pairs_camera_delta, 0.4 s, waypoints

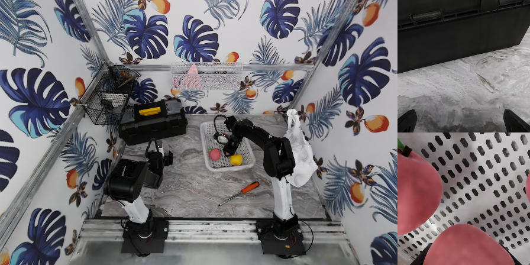R 178 112 987, -13 60 79, 49 -65 58, 61. L -221 118 970, -9 -44 89, 99 3 11, 94. Camera 878, 0 -64 -77

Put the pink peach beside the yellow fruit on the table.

R: position x=-77 y=+28 z=-168 rotation rx=+1.8 ry=+0.8 rz=+1.3 grip=-4
